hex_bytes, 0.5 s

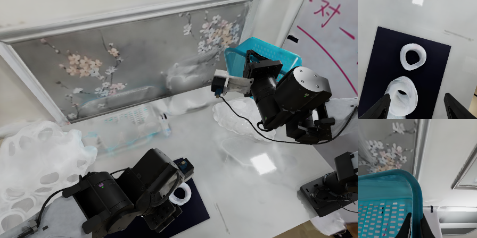R 181 322 425, -11 -7 99, -8 -99 -8, 12. L -34 531 129, 31 92 23, 60 0 -80, 73. Camera 655, 0 82 58, 100 0 0

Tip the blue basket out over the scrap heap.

77D81E8658867F08A0FFF8008008008008008003A0
